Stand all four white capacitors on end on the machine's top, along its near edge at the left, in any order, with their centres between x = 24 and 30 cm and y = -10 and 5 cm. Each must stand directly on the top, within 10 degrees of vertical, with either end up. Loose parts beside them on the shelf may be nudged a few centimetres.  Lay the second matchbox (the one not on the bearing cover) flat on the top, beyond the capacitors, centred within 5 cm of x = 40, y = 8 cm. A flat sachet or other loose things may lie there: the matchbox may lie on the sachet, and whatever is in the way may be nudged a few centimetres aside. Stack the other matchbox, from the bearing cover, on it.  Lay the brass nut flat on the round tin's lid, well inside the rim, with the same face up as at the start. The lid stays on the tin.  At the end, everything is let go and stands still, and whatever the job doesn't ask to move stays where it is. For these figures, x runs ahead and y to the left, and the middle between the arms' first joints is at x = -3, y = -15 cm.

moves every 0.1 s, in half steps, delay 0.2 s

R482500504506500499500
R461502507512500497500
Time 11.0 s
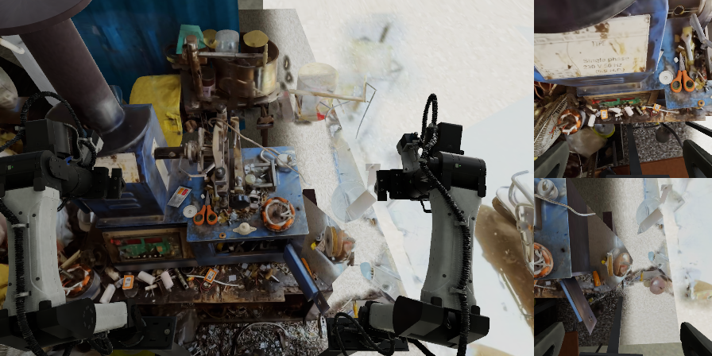C555 R575661361499589545600500502094 L400659359500588547600500501094

R439512505514502497493
R430510502518504496493
R438506502520510496500
R441510505520512498494
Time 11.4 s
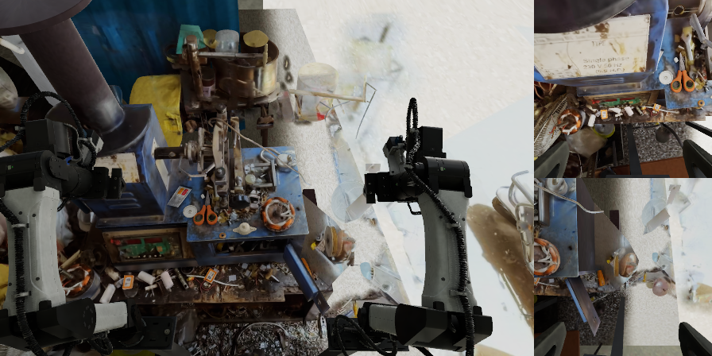C555 R563666360496589546600500508088 L400659359500588547600500501094

R443514507520516498495
R439516509520516500500
R437516508522516500494
R439514509524516500494
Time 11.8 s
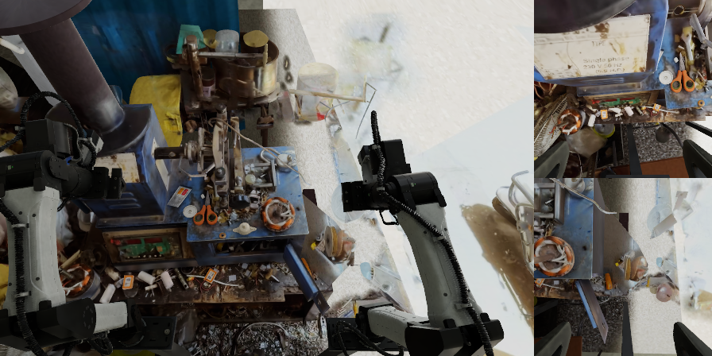C555 R552672359496588548600499509083 L400659359500588547600500501094

R441514509524516500500
R443514509524516502495
R443516511524518502495
R441522511522516500500
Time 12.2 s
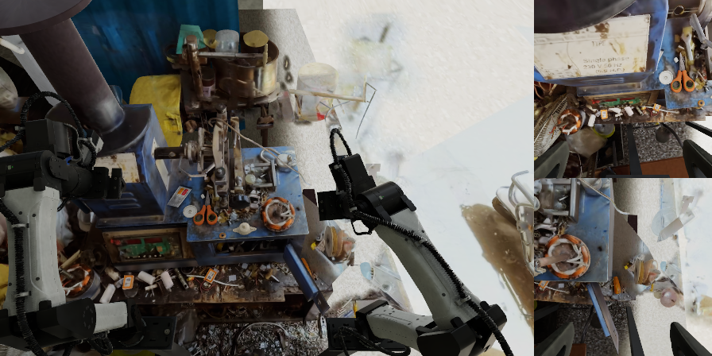C555 R538679358497585553599497510075 L400659359500588547600500501094

R461512515520516500500
R459518514520516500495
R451522512520516500495
R437528506520512500500
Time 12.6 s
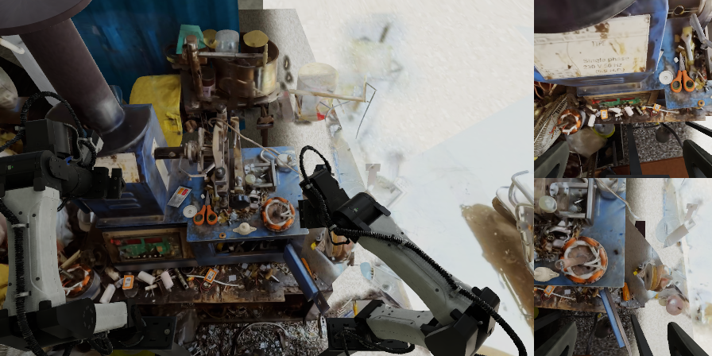C555 R530682358498582557600497508072 L400659359500588547600500501094

R431532506522512500494
R435530506524514502494
R435528506526514502500
R433528504526514504495
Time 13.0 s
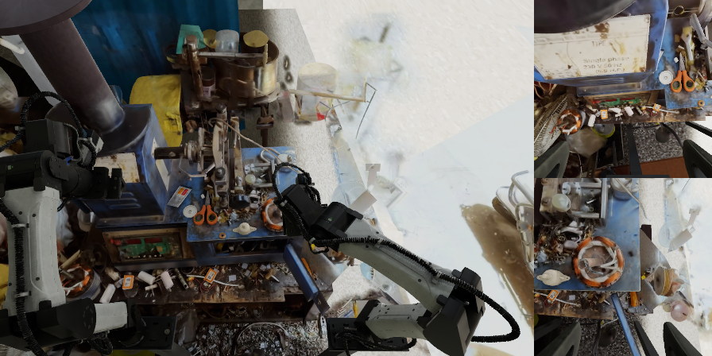C555 R516690355498578562599495510064 L400659359500588547600500501094

R433530504526514504495
R433530504526512504500
R431528504526512504494
R429524504528512506494
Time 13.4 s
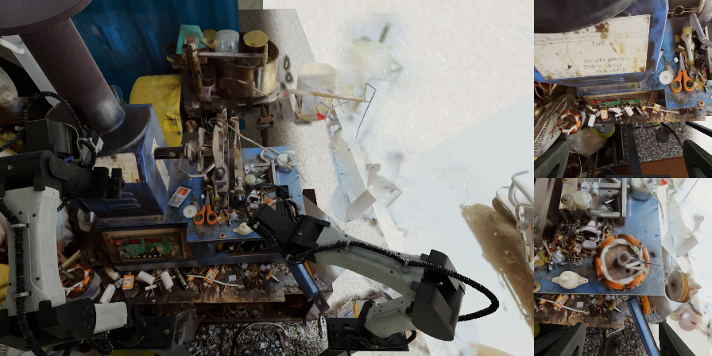C555 R503697353498574568599495509058 L400659359500588547600500501094

R427520504528512506500
R451504510523512508500
R449502511525510508495
R439500513527510510495
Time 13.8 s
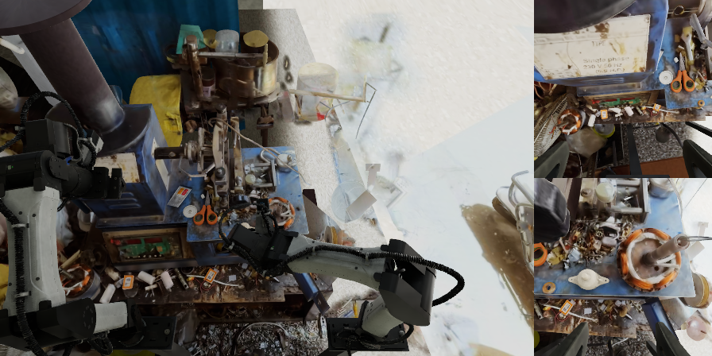C555 R494705351498570571599494509054 L400659359500588547600500501094

R423512507527508508500
R417522507525506508494
R421522513523506508494
R426518517523508510500
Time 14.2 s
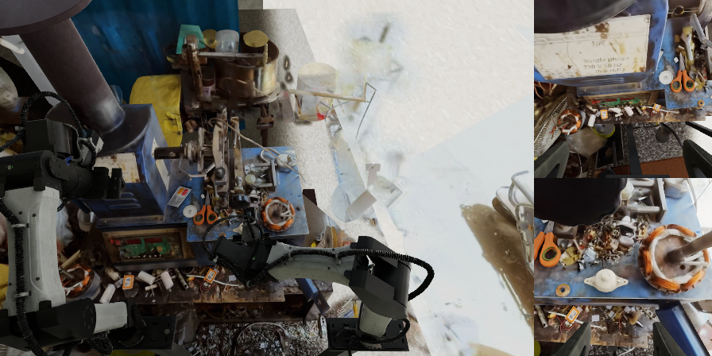C555 R483712350497565576600494508046 L400659359500588547600500501094

R430520522519506508500
R438520523515504507500
R448518521514504505500
R462504517512504505500
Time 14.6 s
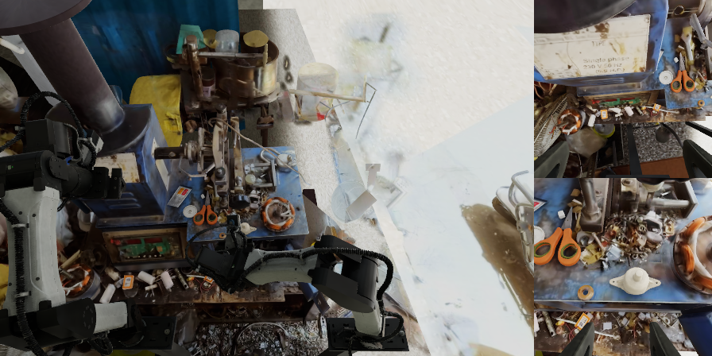C555 R474719352496562578600496508045 L400659359500588547600500501094

R468500519510504503495
R472498520510504503495
R472502522510502501500
R480506520508502499500
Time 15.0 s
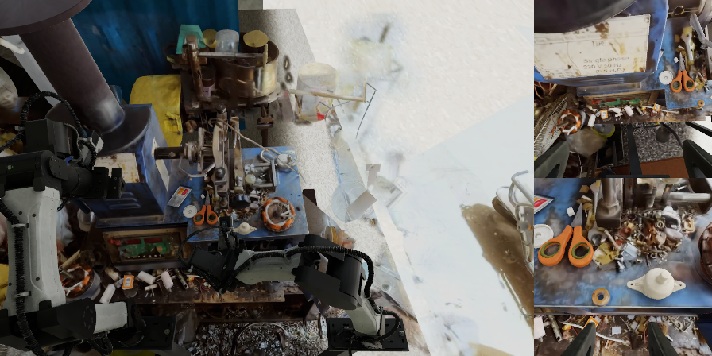C555 R468722353494561579600499508041 L400659359500588547600500501094

R482504518508502499500
R482500518508502499500
R482498520508502499500
R484500523506502497500
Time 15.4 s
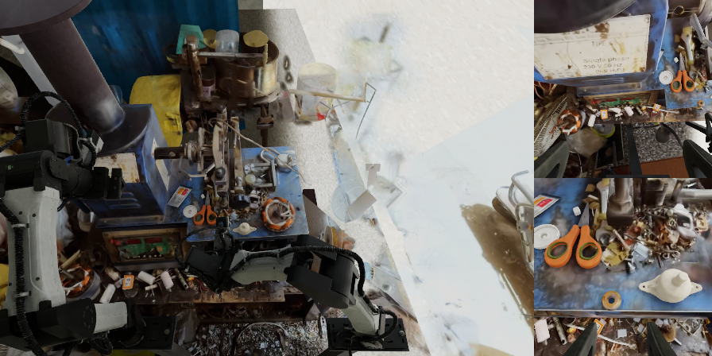C555 R466724354493561579600500508041 L400659359500588547600500501094

R488500523506502497500
R492498521506504497500
R497498516506502497500
R497496514506502497500
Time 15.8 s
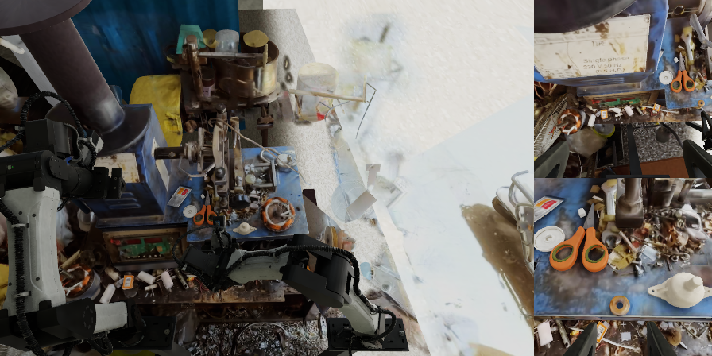C555 R464725355493560579600500508041 L400659359500588547600500501094

R497496512506502497500
R499496512507502495500
R499496512507502495500
R499496512507502495500
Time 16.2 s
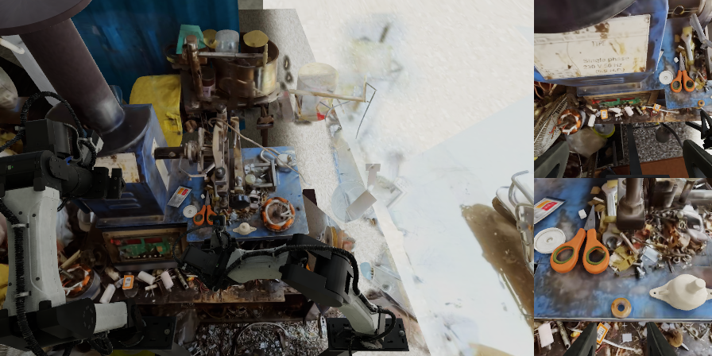C555 R464724356493560580600501508041 L400659359500588547600500501094

R499496512507502495500
R499496512507502495500
R499496512507502495500
R501496510504504496500
R503494508504504496500
R505496507
R510498505
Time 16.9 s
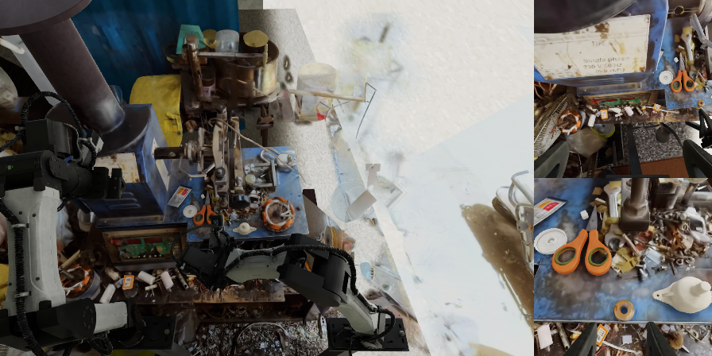C555 R462724356493559580600500508041 L400659359500588547600500501094

R510500503
R510500503
R510502503
R510502503
R510500503
R507510513
R504520520
R504526526500502496500
R500524526
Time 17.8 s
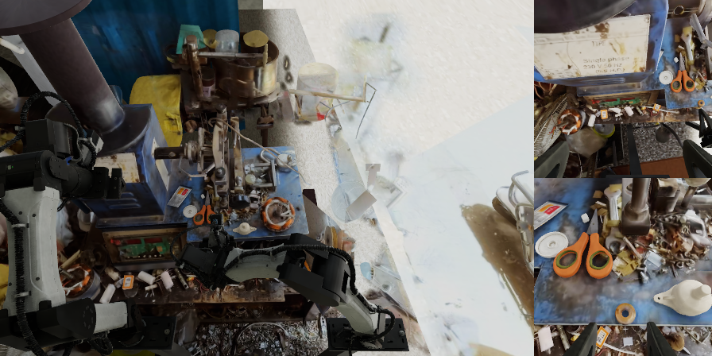C555 R463725358494559581600499508040 L400659359500588547600500501094

R496516520
R493512511498498502500
R491514507
R491514505
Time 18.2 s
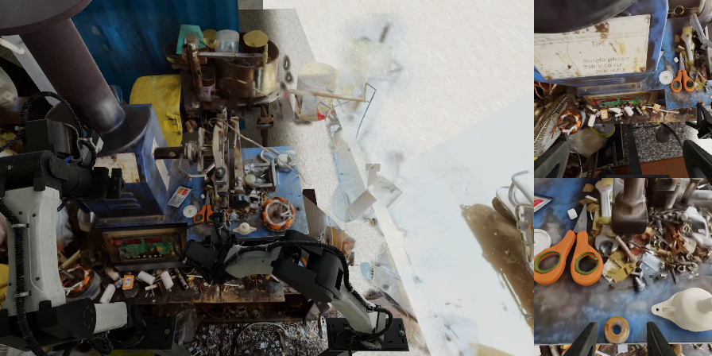C555 R464729361497559581600497506040 L400659359500588547600500501094

R492518501
R492520499
R492518499
R494516497
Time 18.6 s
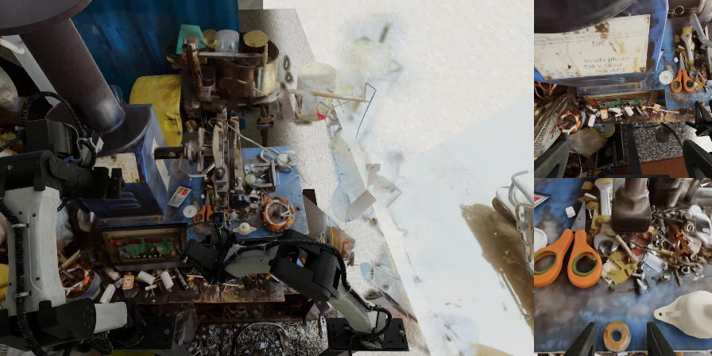C555 R463731362497559581600497507040 L400659359500588547600500501094

R496514498
R498514496
R498514496
R498514496
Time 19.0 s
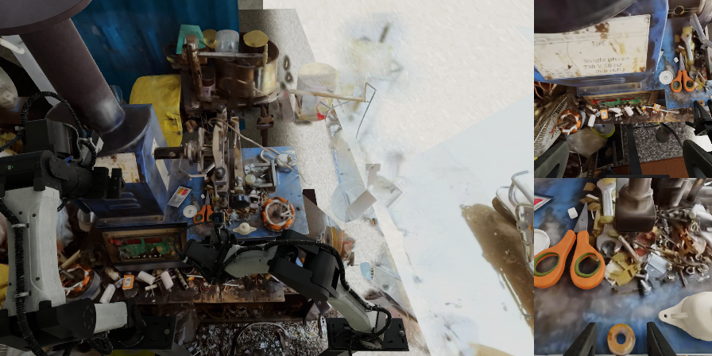C555 R463731362496558581600498507040 L400659359500588547600500501094

R498514496
R498514496
R498514496
R500514496
R500514496
R500514496
R500512496
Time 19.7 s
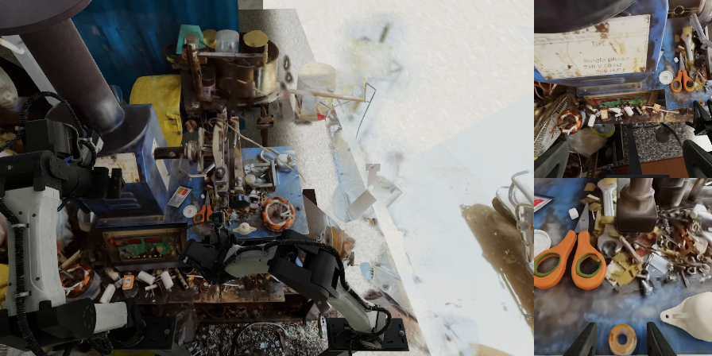C555 R462731362495558581600499507040 L400659359500588547600500501094

R503512494
R503514494
R503514494
R503514494
R503514494
R503514492
R501514490
R501512490
R501512490
R501514490
R501514490
R501512490
R501512490
R501512490
R501512490
R501512490
R501514490
R503512490
R505512492
R505512492
R505512494
R505512492
R505512494
R505512492
R505512492
R505512492
R505510490
R503508486
R503506488
R503506488
R503506488
R503506488
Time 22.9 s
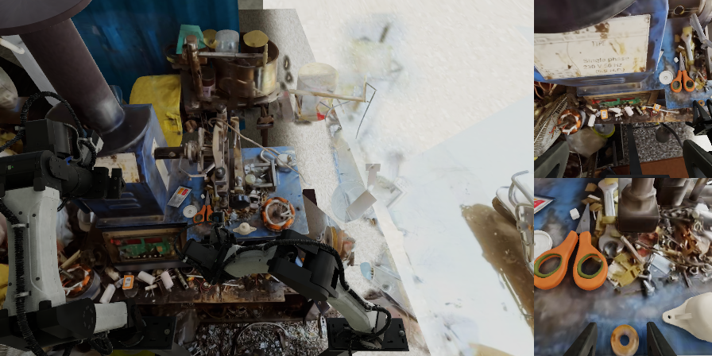C555 R462731362495558581600500506040 L400659359500588547600500501094

R503506488
R503506488
R503506488
R503506490
R503506490
R503506492
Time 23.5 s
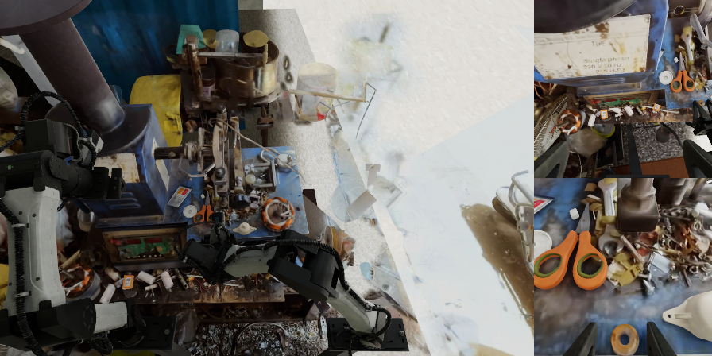C555 R462731362495558581600500506040 L400659359500588547600500501094

R503506492
R505504492
R505506492
R505506492
R505506492
R505506492
R505506492
R505506494
R505504494
R504504496
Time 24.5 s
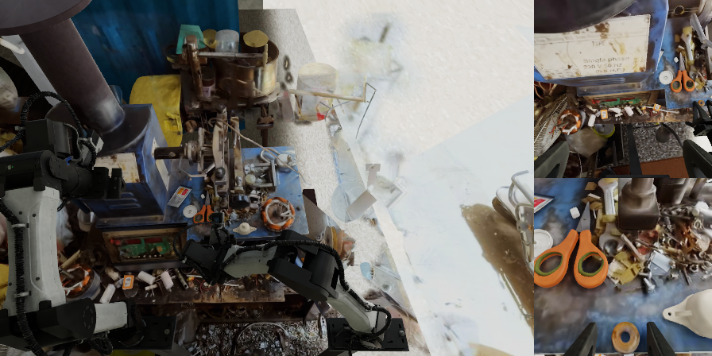C555 R462731362495558581600500506040 L400659359500588547600500501094

R506504497
R504504496
R504504496
R504504496
R506504499498500498495
R506504499498500498495
R506504499500500498495
R506504501498500498495
R506504501498500498495
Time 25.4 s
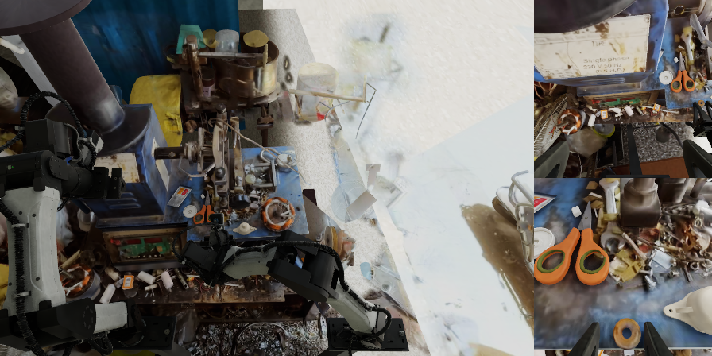C555 R462731361495558581600500506035 L400659359500588547600500501094

R508504503498500498495
R508504503498500498495
R508504503498500498495
R510504505498500498495
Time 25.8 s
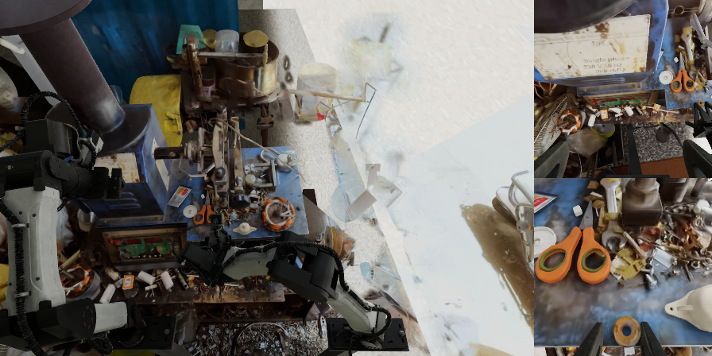C555 R461731361495558581600500507028 L400659359500588547600500501094

R510504505498502496495
R510504505498502496495
R509504507498502496495
R509504507500502496495
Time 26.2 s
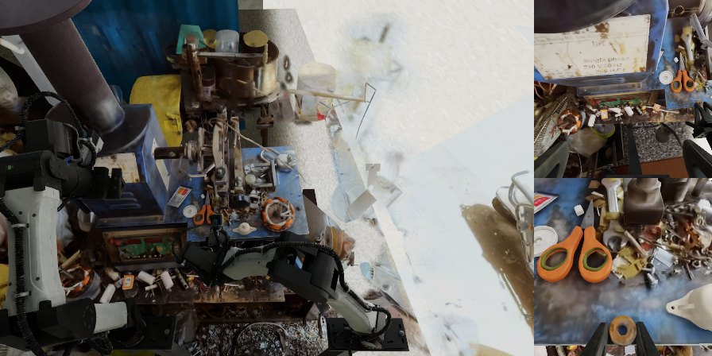C555 R461731360494558581600500507022 L400659359500588547600500501094

R511504507500502496495
R511504507500502496495
R509504507498502496508
R509504507
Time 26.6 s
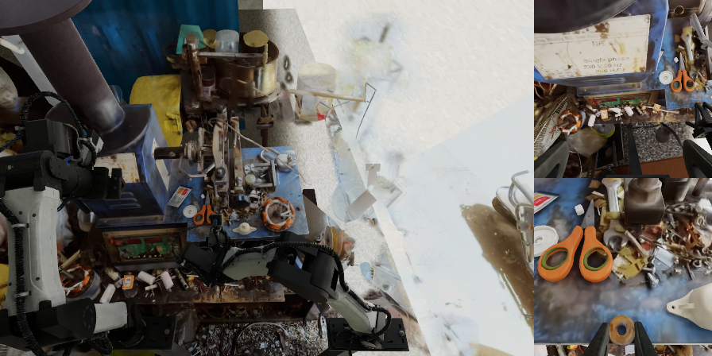C555 R461731360494559581600500507021 L400659359500588547600500501094

R509504507
R511504507
R511504507
R509504507
R509504507
R509504507
R509504507
R509504507
R508504505
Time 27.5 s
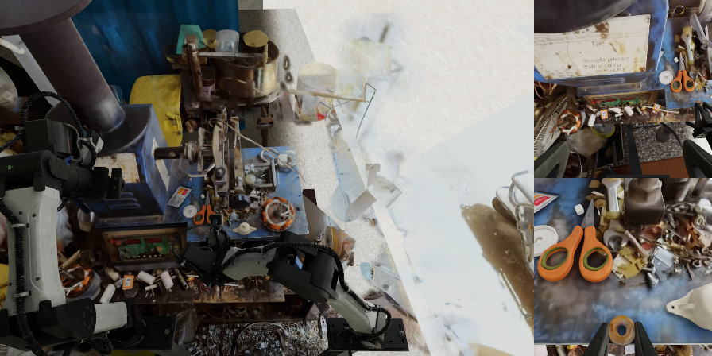C555 R461731360494559581600500507021 L400659359500588547600500501094

R506504503
R506504503
R506504503
R506504503
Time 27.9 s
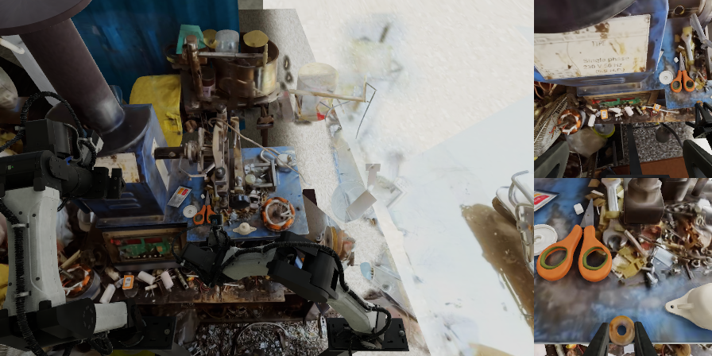C555 R461731360495559581600499507021 L400659359500588547600500501094

R506504503
R506504503
R506504503
R506504503
R504504502
R504504502
R502484504502500504500
R498466504503500508500
R496458504503500510500
R495450506505500512500
R500446500505500510500
R505440494505500509500
R512430479505500507500
R517420465506500505500
R519404464505496507500
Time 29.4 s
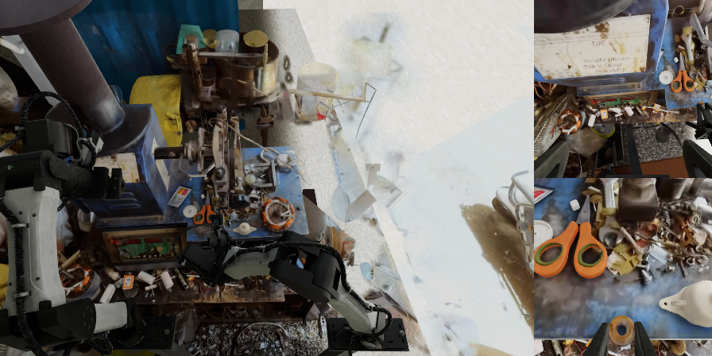C555 R465731358497562578600495507021 L400659359500588547600500501094

R511390463505488512500
R512370481508486519500
R514356499512486523500
R521344512514480525500
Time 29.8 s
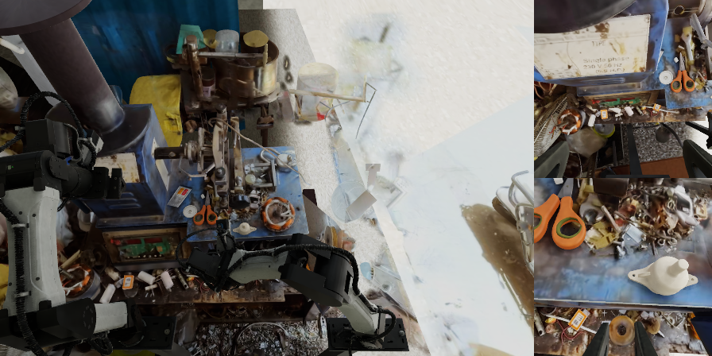C555 R472728352499567574598488512021 L400659359500588547600500501094

R529340517512472527500
R545336534510466525500
R519362536514472527500
R518362542514466525500
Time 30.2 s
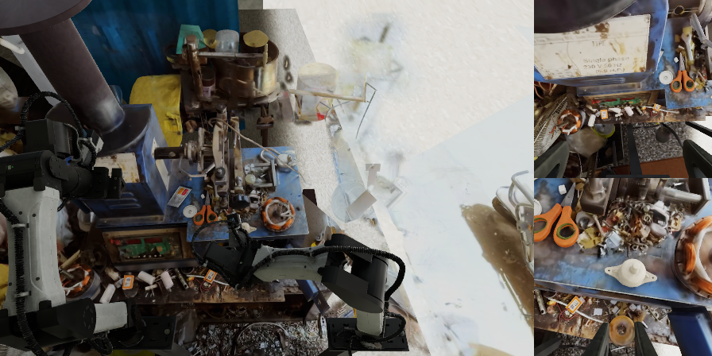C555 R482714351491570570597489524021 L400659359500588547600500501094

R519378540512462521500
R528378541512458521500
R532372547514462523500
R529360557518452526500
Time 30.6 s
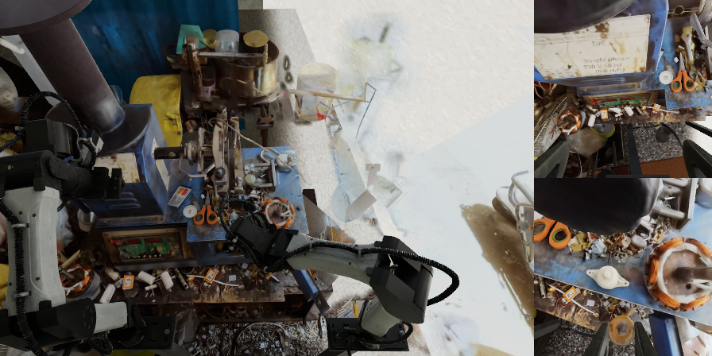C555 R492706356481574564593492537021 L400659359500588547600500501094

R528352571520444526500
R509368557524454526500
R497370558528452527500
R489372559532448529500
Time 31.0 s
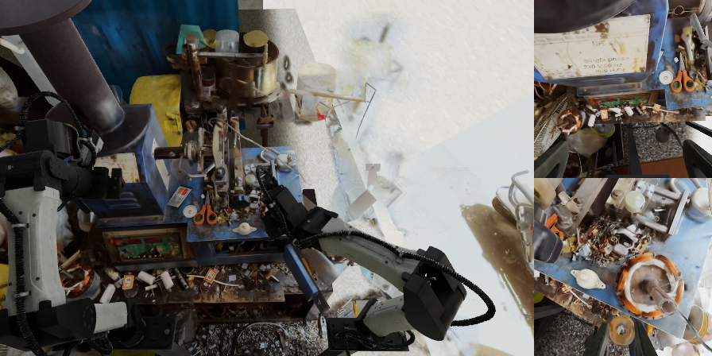C555 R505699365470578555587498550021 L400659359500588547600500501094

R494372568534452529500
R505382583536454529500
R503400581536448527500
R501416576534448525500
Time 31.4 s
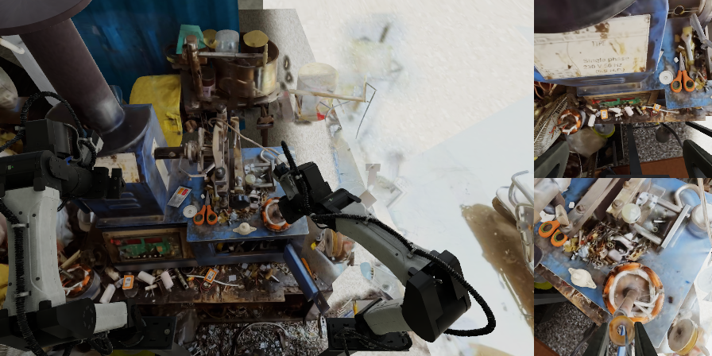C555 R510693372456577546577506564021 L400659359500588547600500501094

R507426583536450525500
R504430587538448525500
R504432589540450524500
R504440591542454522500
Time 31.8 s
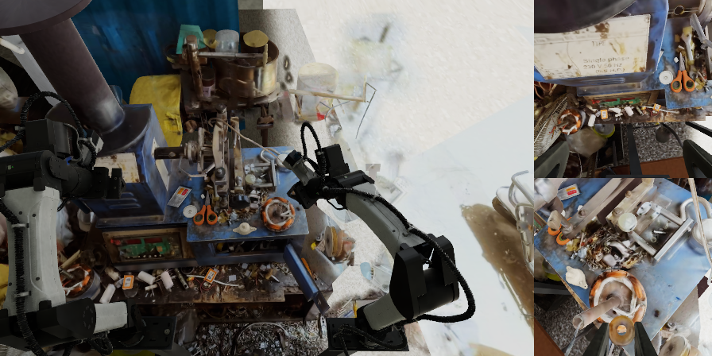C555 R516695381442574534563515576021 L400659359500588547600500501094

R504446591542456520500
R504450595542458520500
R505458599543462518500
R505464599543464516500
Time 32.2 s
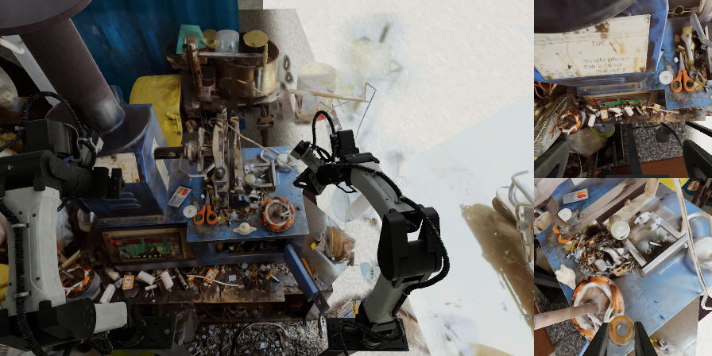C555 R521699395430568523547519586021 L400659359500588547600500501094

R505468597541466516500
R503472599541468514500
R503476597539472514500
R500476586539476512500
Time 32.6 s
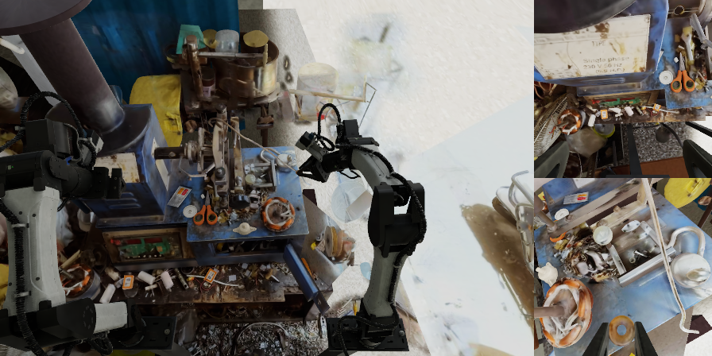C555 R523703406424563517536518591021 L400659359500588547600500501094

R499484580535478509500
R501492580534482505500
R499488574534484503500
R500494568532488501500
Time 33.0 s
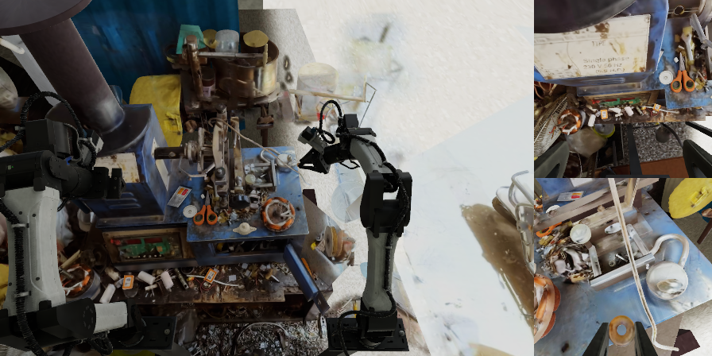C555 R525711419421560513527515595021 L400659359500588547600500501094

R498492562530490499500
R497484558532492499500
R491482553530492499500
R490482547530494499500
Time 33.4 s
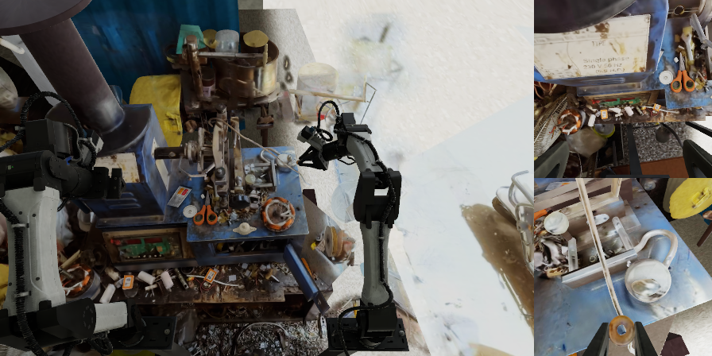C555 R525717424421560511524514596021 L400659359500588547600500501094

R488480549530494499500
R486478543528496499500
R482474543530496499500
R481470536530496499500
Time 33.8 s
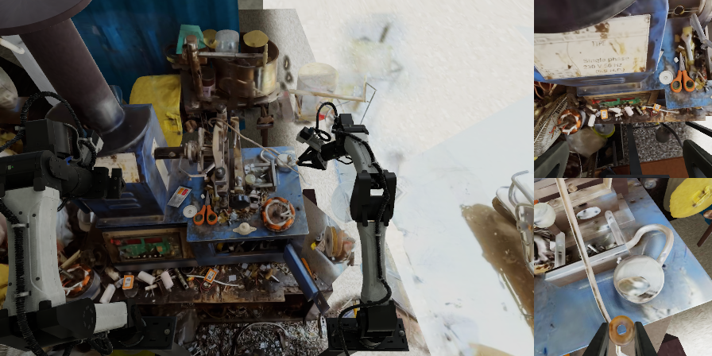C555 R525720426421560511523513596021 L400659359500588547600500501094

R479470538530496499500
R473474538530496501500
R475474538528496501500
R481470538530498499500
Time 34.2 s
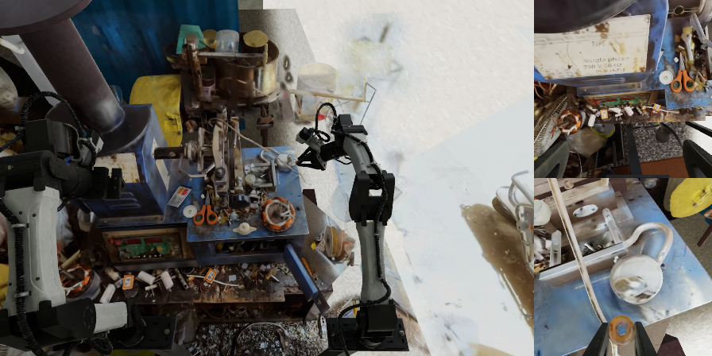C555 R524721426421560510523514596021 L400659359500588547600500501094

R486466539530498499500
R488462541530500499500
R488460539530500499500
R488460539530500499500
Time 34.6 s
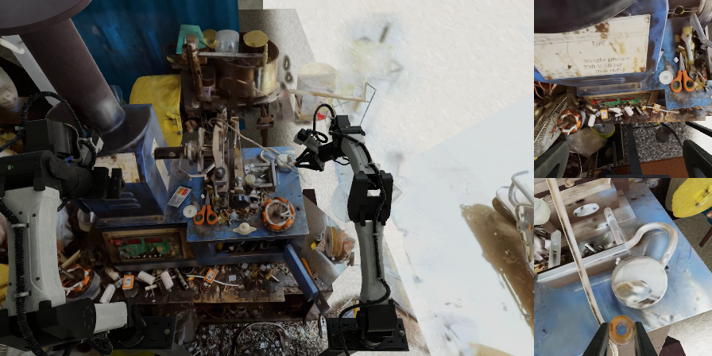C555 R523722426421560509522514597021 L400659359500588547600500501094

R488462539530500499500
R488460539530500499500
R488458539530500499500
R488456539530498499500
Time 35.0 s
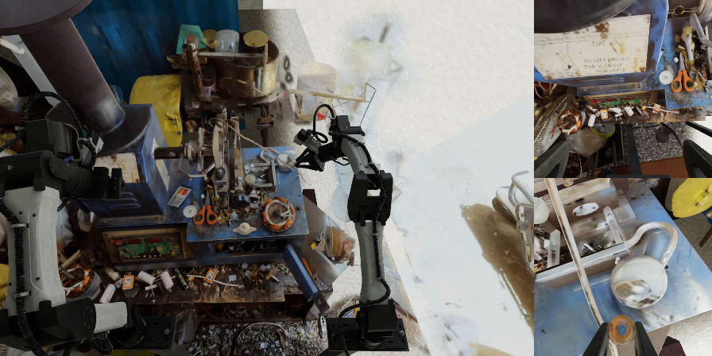C555 R523722426421560510522514597021 L400659359500588547600500501094

R488456539530498499500
R488456539530498499500
R488456539530500499500
R488458539530498499500
R488458539530498499500
R488458539530498499500
R488458539530498499500
R488458539530500499500
R489462535528500499500
R491464533526500498500
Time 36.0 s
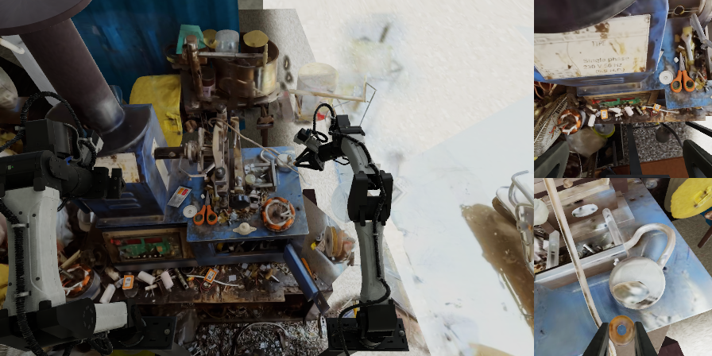C555 R523722427421560510522512597021 L400659359500588547600500501094

R491466531524500498500
R491464529524500498500
R491464529524500498500
R491466529524500498500
